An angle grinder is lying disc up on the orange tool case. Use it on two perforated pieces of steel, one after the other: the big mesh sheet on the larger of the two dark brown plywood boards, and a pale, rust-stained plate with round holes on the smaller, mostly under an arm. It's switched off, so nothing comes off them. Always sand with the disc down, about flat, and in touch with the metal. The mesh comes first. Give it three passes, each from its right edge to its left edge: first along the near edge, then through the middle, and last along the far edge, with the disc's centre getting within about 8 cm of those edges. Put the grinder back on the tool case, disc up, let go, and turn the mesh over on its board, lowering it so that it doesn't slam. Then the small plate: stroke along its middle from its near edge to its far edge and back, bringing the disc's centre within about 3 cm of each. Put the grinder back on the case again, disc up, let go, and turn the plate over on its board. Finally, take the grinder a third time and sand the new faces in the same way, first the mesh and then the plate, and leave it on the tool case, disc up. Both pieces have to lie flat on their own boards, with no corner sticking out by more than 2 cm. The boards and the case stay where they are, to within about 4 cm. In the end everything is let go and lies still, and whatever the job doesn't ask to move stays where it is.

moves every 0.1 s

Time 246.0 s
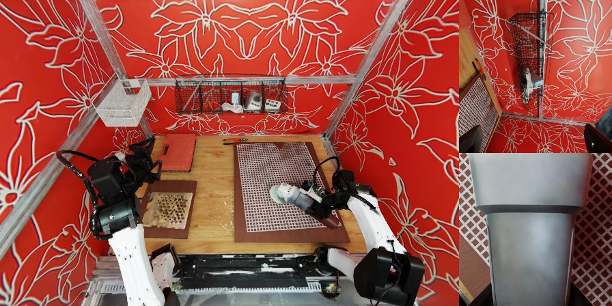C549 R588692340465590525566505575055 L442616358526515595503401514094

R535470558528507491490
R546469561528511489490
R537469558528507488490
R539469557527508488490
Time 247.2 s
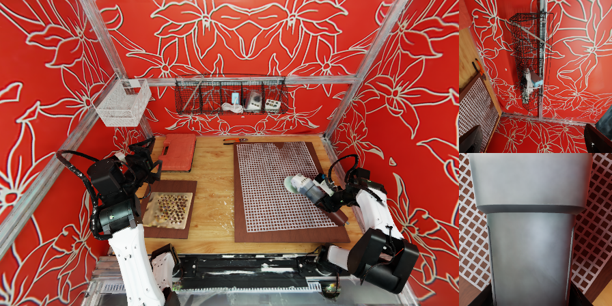C549 R602692348471590533581505558055 L442616358526515595503401514094

R550466556526511484490
R546466554527509484490
R552464556527511482490
R547465553526509482490
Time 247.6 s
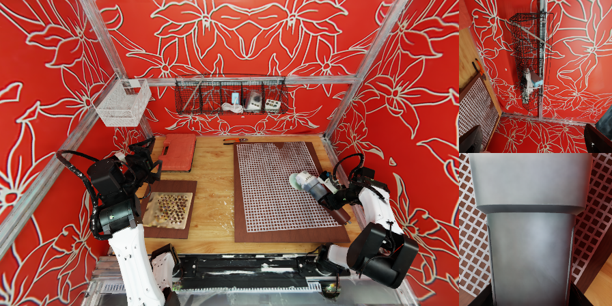C549 R607692350474589536586505551055 L442616358526515595503401514094

R545465552525507482490
R540465550526505481490
R546464551525507481490
R545464550525506481490
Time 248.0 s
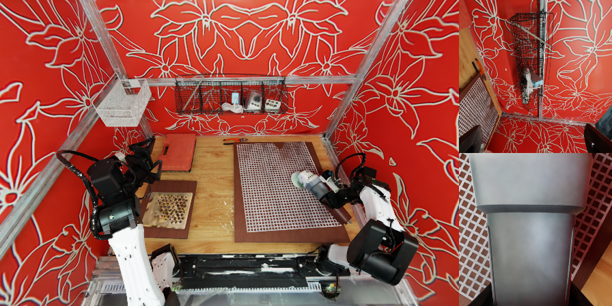C549 R609692351474589537588506547055 L442616358526515595503401514094

R544464550525506481490
R541464549526504480490
R552462553526509479490
R552463552526509479490
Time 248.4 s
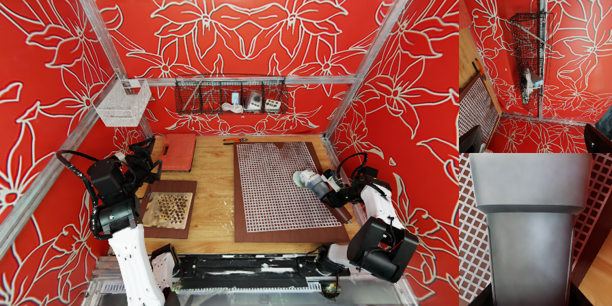C549 R610693352475589537589506545055 L442616358526515595503401514094

R551463551526508479490
R547462550526506478490
R542462548525504478490
R541462546525503479490
